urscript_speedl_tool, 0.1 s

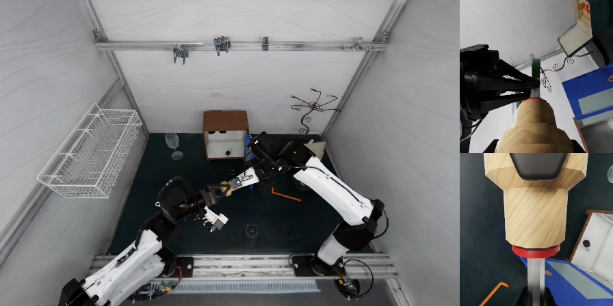R 76 595 376, -38 89 27, -43 -43 80, 12. L -11 601 333, 88 1 48, -21 91 37, 54. Camera 883, 1 77 64, 100 -1 0

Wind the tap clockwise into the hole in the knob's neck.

speedl(in_tool([0.050, -0.011, 0.003, 0.02, 0.22, -0.08]), a=5) # right
rq_move(255) # right
speedl(in_tool([-0.004, -0.001, 0.001, 0.00, 0.00, 0.00]), a=5) # left
rq_move(40) # left
